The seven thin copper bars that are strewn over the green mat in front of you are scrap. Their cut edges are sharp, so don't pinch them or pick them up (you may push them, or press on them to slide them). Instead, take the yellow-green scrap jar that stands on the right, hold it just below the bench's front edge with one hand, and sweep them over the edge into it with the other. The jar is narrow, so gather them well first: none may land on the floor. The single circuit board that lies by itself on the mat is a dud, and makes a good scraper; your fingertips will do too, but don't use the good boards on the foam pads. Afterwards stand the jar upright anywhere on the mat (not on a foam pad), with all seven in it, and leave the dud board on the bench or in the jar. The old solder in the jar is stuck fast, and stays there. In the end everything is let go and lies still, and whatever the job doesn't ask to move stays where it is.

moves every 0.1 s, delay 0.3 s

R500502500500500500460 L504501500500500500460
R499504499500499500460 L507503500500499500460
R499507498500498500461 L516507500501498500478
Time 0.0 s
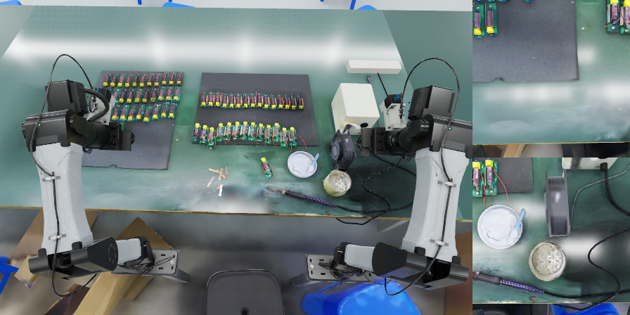C562 R594657345501588547600500497092 L416654351501587549600501495092

R498507498501498500478 L525509500502497500495
R497507498502497499490 L539512499503495500500
R496508496503496500500 L548515498504492500500
R495511495504495500500 L555520498505489500500
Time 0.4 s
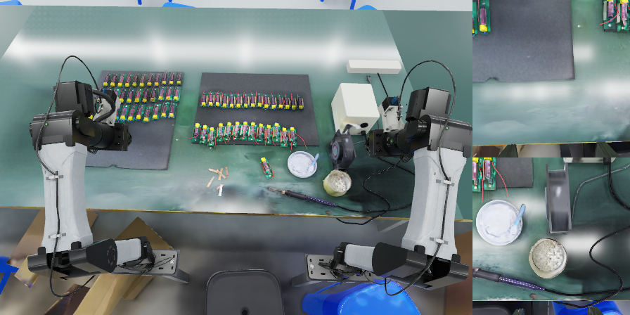C562 R594660344501590544600500498037 L420657352502588547600501494050

R494514494503494500500 L555522499505486500500
R493517493503493500500 L555523500505483500500
R493519494503492500500 L554522503506482500500
R492522493503491501500 L555526505505482500500
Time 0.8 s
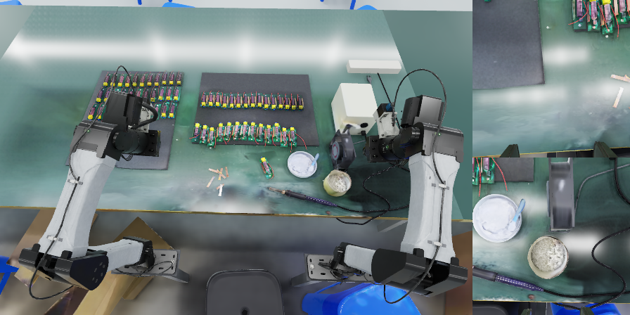C562 R593665343500590544600500501032 L440664352503587549600501491049

R492524493503491501500 L556527506506483500500
R491525492503491501500 L557526506507483500500
R491525492503491501500 L559524506507484500500
R491524493503491501500 L561520508508485498500
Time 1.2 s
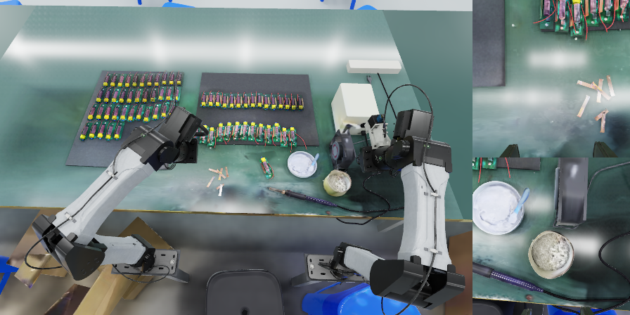C562 R592674341497590544600500507032 L463673351499586551600502498049

R492523494503491501500 L565514510510486496500
R492522494503491501500 L567512510511487495500
R492520495503491501500 L568514509510488496500
R493517496503492501500 L567516508509488497500
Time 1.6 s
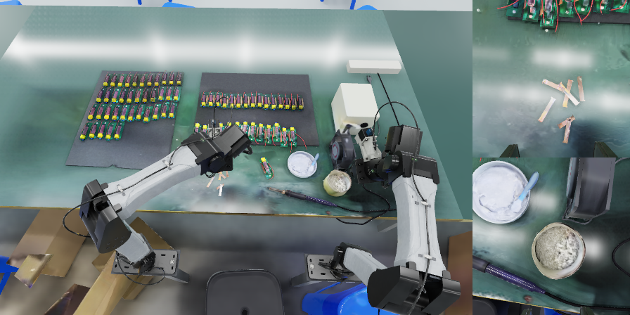C562 R590684338493590543599500515032 L484686351490586551600507507049

R493515497503493501500 L566518507509489497500
R494513497503494501500 L563517506509490497500
R494511497503494501500 L560515505508490497500
R495508498503495501500 L550511505508492497500
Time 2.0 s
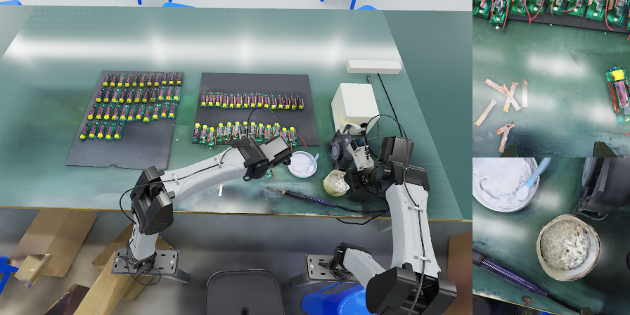C562 R588693336490590542597500523032 L508694353487583554599505516049

R496507499503496501500 L543509506508493496500
R497504500504496501500 L529504505507495496500
R497503501504497501500 L521501505507496496500
R497500502504497501500 L513498503505497498500
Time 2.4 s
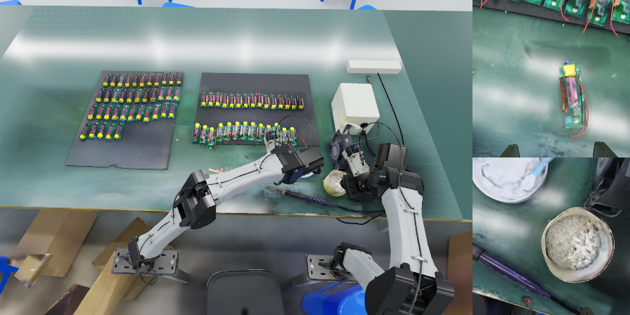C562 R587698334488590541596501527032 L527702354482581556597505523049

R497499502503498501500 L511498503505498498500
R497498502503498501500 L508499502504498500500
R497497502503498501500 L505499501503498501500
R498497502503499501500 L504498501503499502500
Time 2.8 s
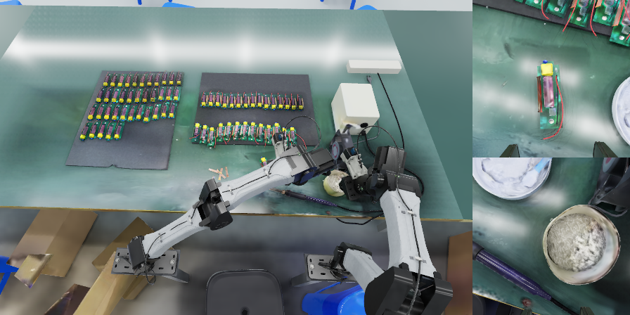C562 R586700334487590541596500529032 L533703355483580558597501526049

R498497502503499501500 L503499500503499502500
R498497502503499502500 L502500500502499502500
R498497502503499501500
R498498501
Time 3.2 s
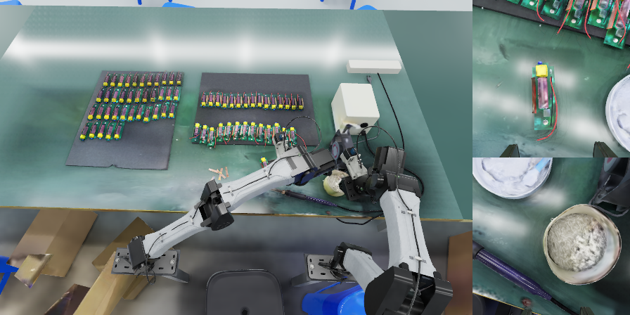C562 R586700334487590541596500529032 L534703355484579559596500526049

hold
hold
hold
hold
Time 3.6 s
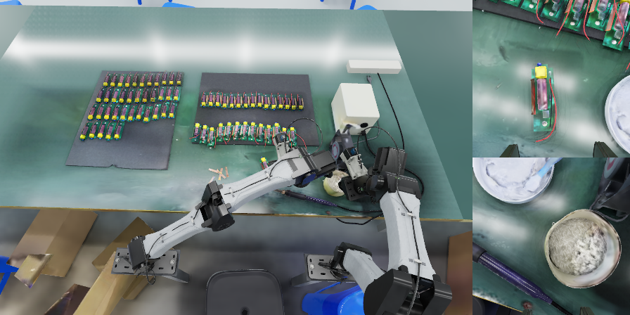C562 R586700334486589543595500530032 L534703355484578561596500526049

R498506505 L498506503499499500500
R497512509 L496512507
R494524514 L492523514497498499500
R490534518496501501500 L488533518496497499500
R490537516495502501500 L477531520494496500500
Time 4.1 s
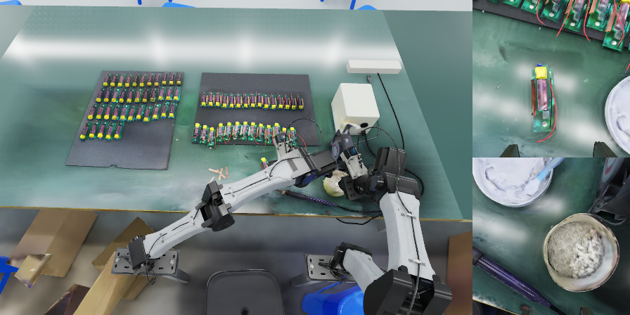C562 R586700335486588546595499530032 L534703355483578561596500526049

R493536513494504501500 L478516524494496497500
R496531509495504500500 L485506520495497495500
R498529506495504500500 L491503515496499495500
R499527503496503499500 L496502508497500495500
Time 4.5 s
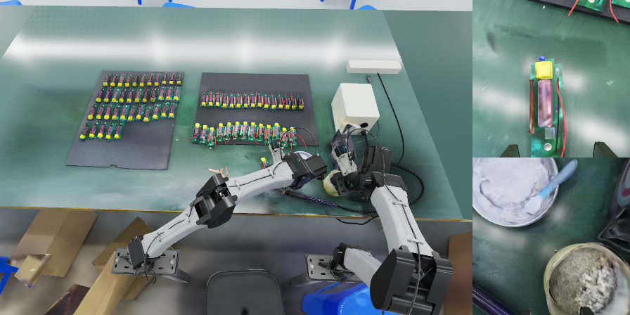C562 R583709343484587547594499533032 L531720360479579557595504530049

R499527503496503499500 L498503505498501495500
R499524501496503499500 L498501504498501496500
R500520500496503499500 L497498503498501496500
R501513498496503499500 L496497502498501497500
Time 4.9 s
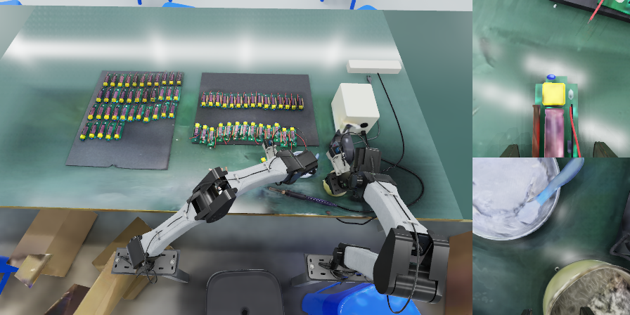C562 R582717346484587546595500532032 L528728364478581555595503532049

R501509498497502499500 L495497502497500498500
R501506499497502499500 L495497501497500498500
R501506498497502499500 L495496502497500498500
R501506499497502499500 L495496501497500499500
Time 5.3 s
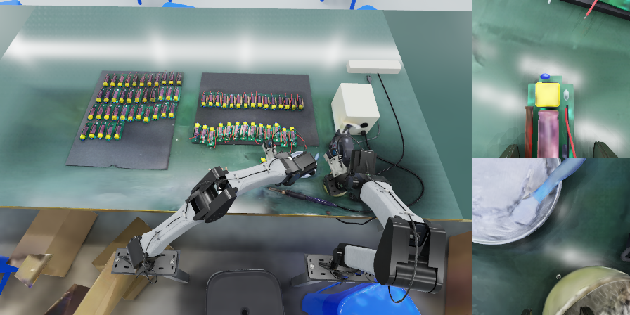C562 R581721347484588545595501532032 L529729364480580556595501532049

R501505499497502499500 L495497502497500499500
R500504499498502499500 L496497502497500499500
L497497501497501499500
L499497500
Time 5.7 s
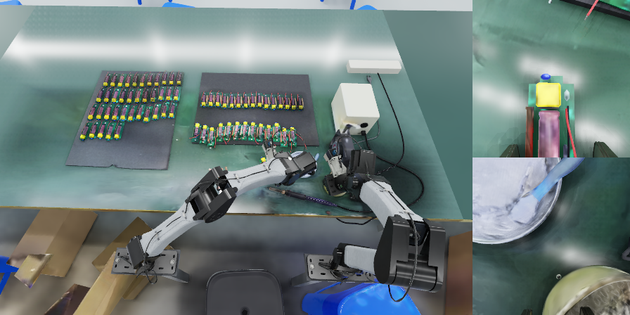C562 R581722346484588544595501531032 L529729364480580556595501532049

L501497499
L502497500
L502497500
L502497500
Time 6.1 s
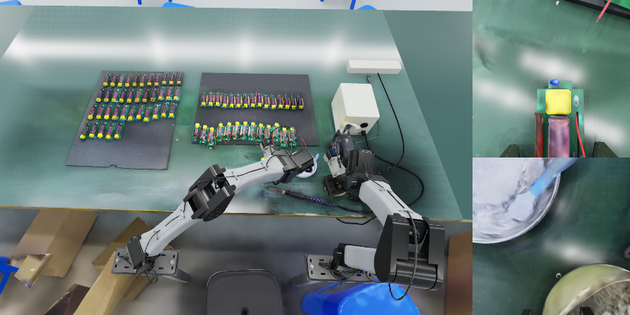C562 R581723346486589543595501530032 L527729365481582553595502532049

L502497500
L502497500
L502497500
L501497500
L501497500
L501497500
L501498500
hold
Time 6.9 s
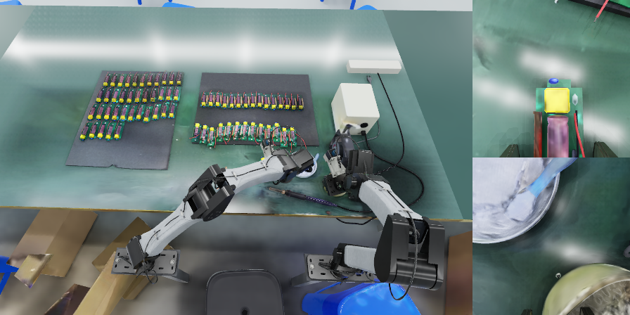C562 R581723346486589543596501530032 L527729365481583553595501531049

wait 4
R500500500500500500468 L500498501501499500460
R500500500500500500468 L500499501501499500460
R501500500500500500490 L500499501501499500473
R501500499499500499493 L500498502501499500473
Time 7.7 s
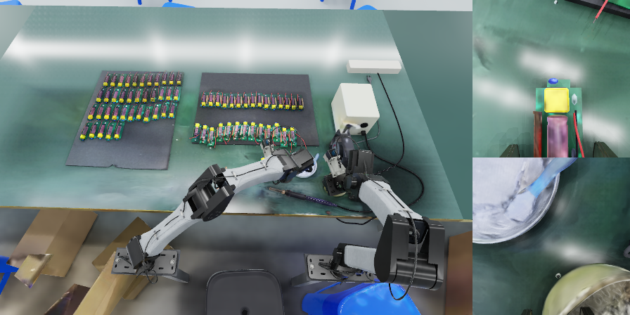C562 R581723346486589543595501530021 L527728365481583553595501531039

R501500499499499499493 L500499502501499500473
R501500499500500499493 L500499501
hold
hold
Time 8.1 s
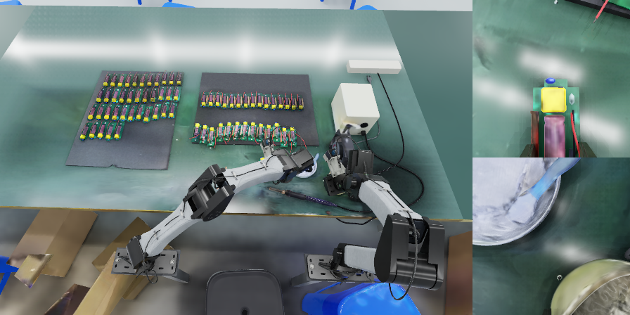C562 R581723346485589544596501529008 L527728365481583553595501532028

hold
hold
hold
hold
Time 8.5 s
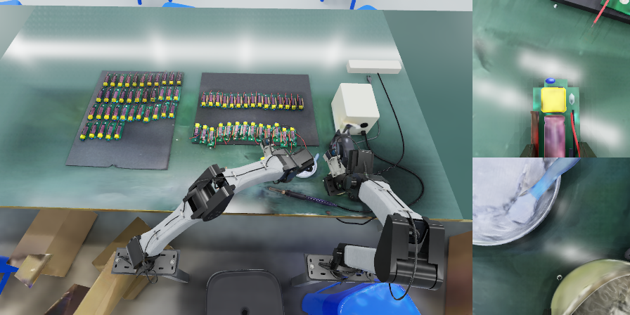C562 R581723346485589544596501529008 L528728365482582554595500532028

R500493500 L500494500
R500487500 L500486500
R501479501 L499479500500501499490
R501472506 L497476499
R501462509505499499493 L489472494500505499490
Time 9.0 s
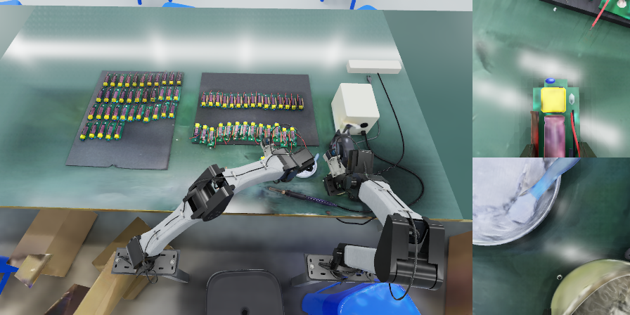C562 R581723346485589543596501529008 L528726365481582554595500532028

R501452513508499499493 L483466491500509499490
R495452511510497499493 L473473486500512499490
R489459506510495499493 L466484483499514500490
R476471494508491500493 L454499478497516503490
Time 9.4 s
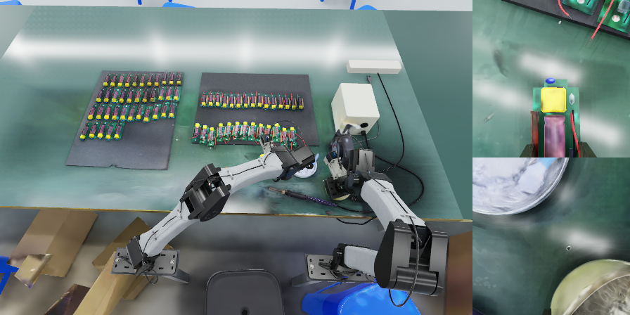C562 R581720341486592535596504529008 L526720364483582555595500531028

R467478486508489500493 L447508475496518504490
R459483479507487501493 L449511477495518504490
R457491471504488502493 L456511479495517504490
R457495469502489502493 L466518482495516503490
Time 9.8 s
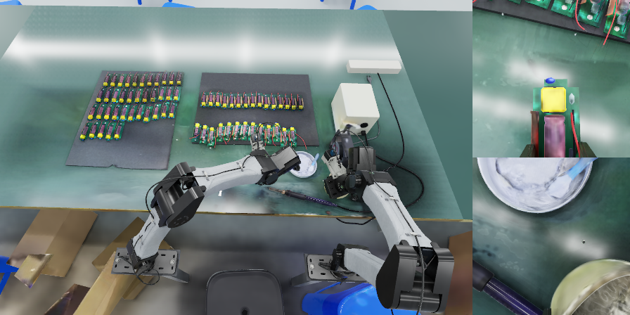C562 R575712338484591538593502537008 L515712359494580560598494519028

R458495469503490502493 L471527482495515503490
R459494469503491502493 L479535486495513504490
R459494469502492502493 L485538489495511504490
R461495471501494502493 L493536493495508503490
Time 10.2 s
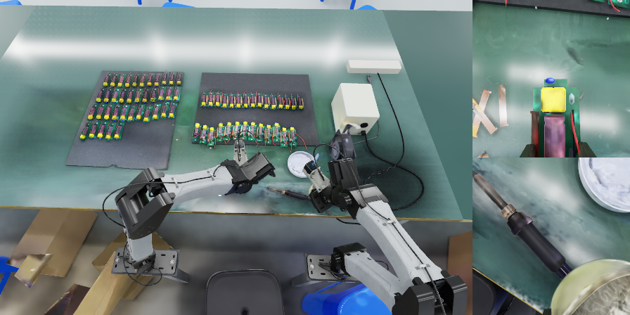C562 R560710327476590536583500556008 L502713354502580560600493505028

R462496472501495502493 L496535494495505503490
R469496478501497502493 L497535495495504503490
R475496484502500502493 L495540494494503505490
R483496493502503502493 L490535493494503506490
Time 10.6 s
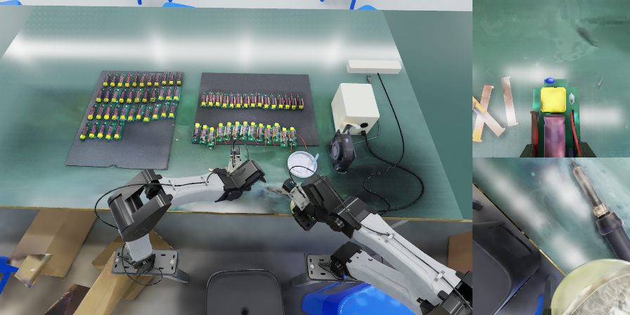C562 R544710314469590530570500571008 L500719353507579560600493497028

R488495499502504502493 L488528493494502505490
R493494504502504502493 L484522494495502504490
R494493506503504503493 L482519494495502503490
R495491507503503503493 L479517494495503503490
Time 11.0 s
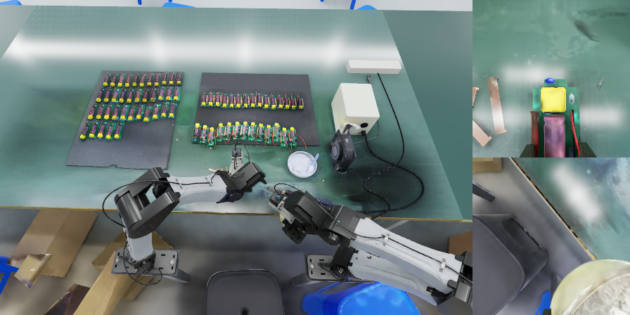C562 R537711306467591527565500576008 L501724353507580560600494496028

R495491506503503503493 L480512495496503502490
R495492506502503503493 L482507496496503501490
R495492506502503503493 L483505496497503500490
R495492506502502503493 L483506495497503500490
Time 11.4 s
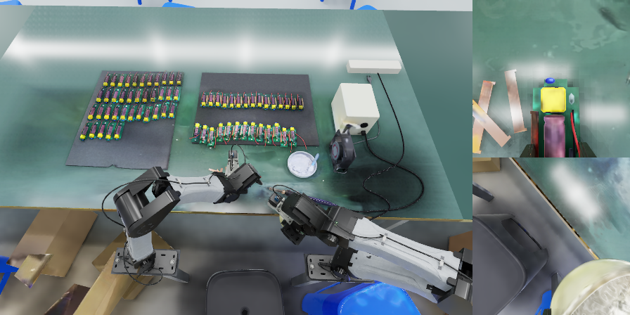C562 R536711306468591528566500575008 L496727353505581559600496497028

R496492505502501503493 L482508494497503500490
R496493504 L482509495496503500490
R497494503 L482509495496503501490
R498495503 L483509495496503501490
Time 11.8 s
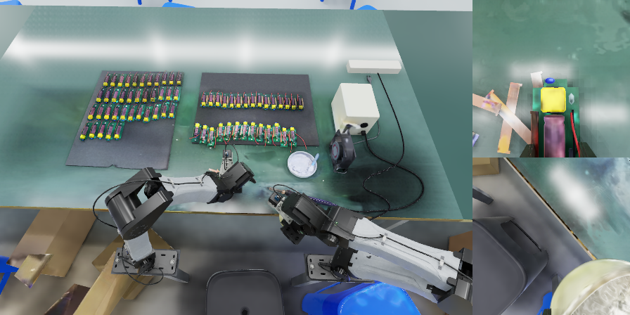C562 R536711306468590529567500574008 L491727353505581559600496497028

R499497502 L484508494497503500490
R499498501 L483508494497503500490
L482508494497503500490
L483509494497503500490
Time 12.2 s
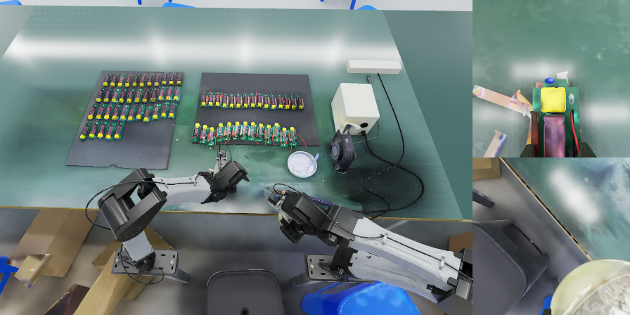C562 R535709307467589530567500574008 L486727354504581559600496497028

L483509494496503500490
L483509494496504501490
L483509494496504500490
L484509494497504500490
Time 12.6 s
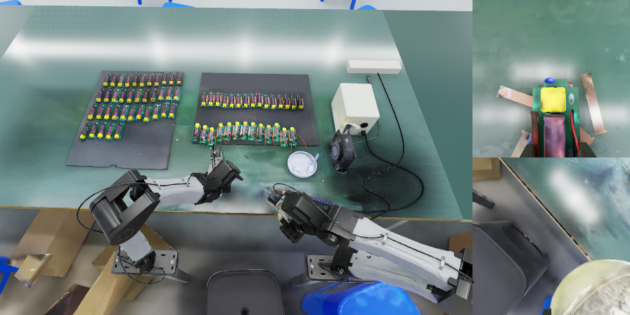C562 R535709307466589530567500574008 L482727354505581559600496498028

L485509493497504500490
L490510492496503500490
L494510492496503500490
L497509493496503500490
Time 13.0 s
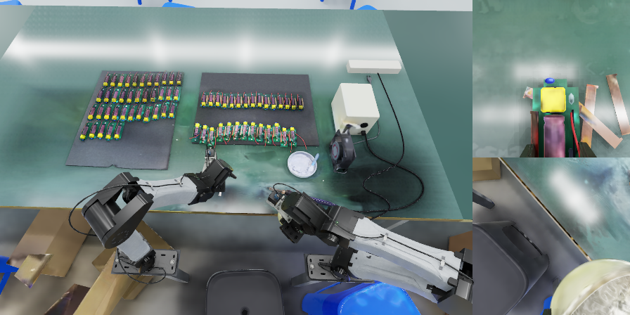C562 R535709307466589530567500574008 L477727354505581559600496498028

L496509493496503500490
L496509493497503500490
L496509493497503500490
L498507494497502500490
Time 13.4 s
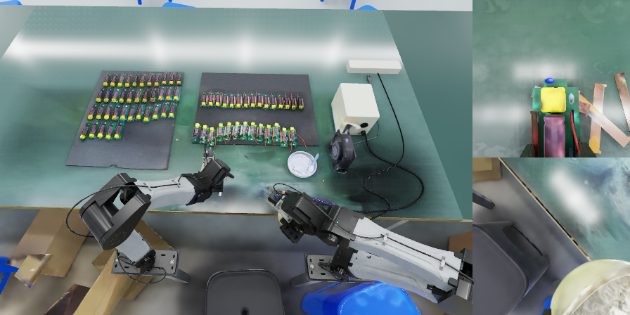C562 R535709307466589530567500574008 L476727354505581559600496497028

L500504497
L500503497
L500503497
L500503497
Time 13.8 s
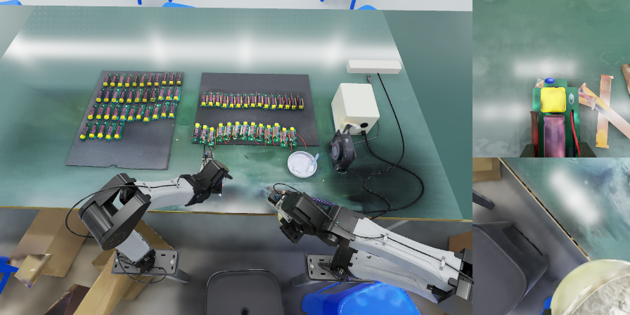C562 R535709307466589530567500574008 L475728353506582557600496496028

L499503498
L499503498
L499503498
L499503498
L499502498
L499502498
L499502498
L499502498
L499502498
L499502499
L500502499
L500502499
L499502499
L499502499
L500494499
L500486499
L506479500
L514474505
L532475508504500497490
L546476509506500496490
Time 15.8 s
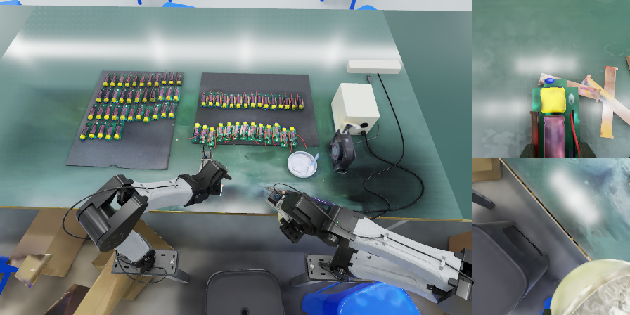C562 R535709307466589530567500574008 L474728351504584555600498495028

L561479511507499495490
L563484510507496496490
L556484511508495497490
L549483512508494497490
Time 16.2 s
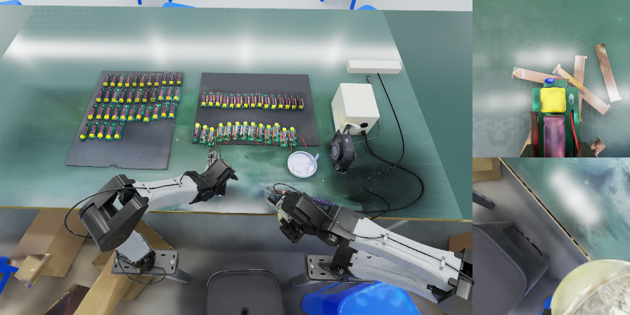C562 R535709307466589530567500574008 L481725349506586551600499491028

L533488514509494497490
L523494514509494496490
L510502514509495497490
L506505514508496497490
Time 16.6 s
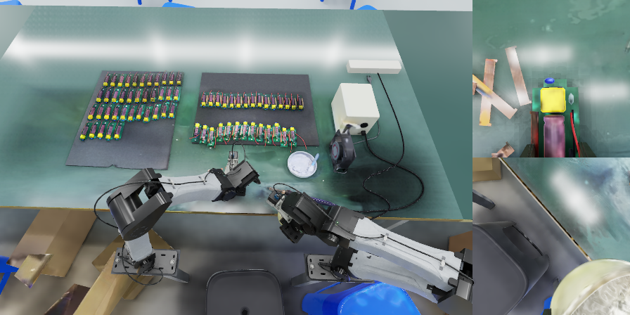C562 R535709307466589530567500574008 L496726348506587550600498491028

L500508510507497499490
L495512508506497501490
L495510506504497502490
L496509503503498503490
